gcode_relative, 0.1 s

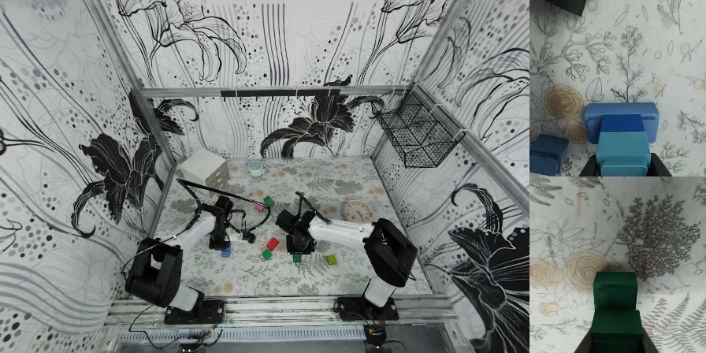R 196 -78 45, 1 -1 -100, -1 -100 1, 31. L 225 223 61, -1 -3 -100, -100 -1 1, 31. Camera -119 54 906, 64 0 -77, -2 -100 -1

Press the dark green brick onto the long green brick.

T1 G91 G1 X0.0 Y0.0 Z0.0 A0.0 B0.0 C0.0 S0.0
T2 G91 G1 X1.0 Y2.3 Z-0.5 A0.6 B-0.1 C0.2 S0.0
